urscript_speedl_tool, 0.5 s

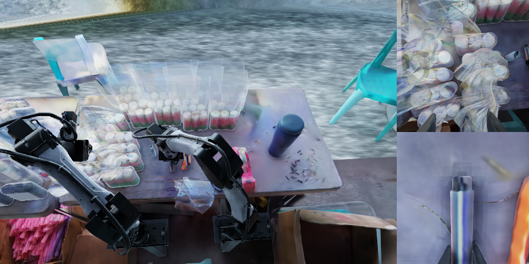R -117 934 457, -2 97 22, 100 1 8, 19. L -385 672 362, 2 84 54, 100 0 -3, 50. Camera 953, 0 85 53, 100 0 0

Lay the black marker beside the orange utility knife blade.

speedl(in_tool([0.000, 0.000, 0.000, 0.00, 0.01, 0.01]), a=5) # right
rq_move(255) # right
speedl(in_tool([0.000, 0.000, 0.000, 0.00, 0.00, 0.00]), a=5) # left
rq_move(115) # left
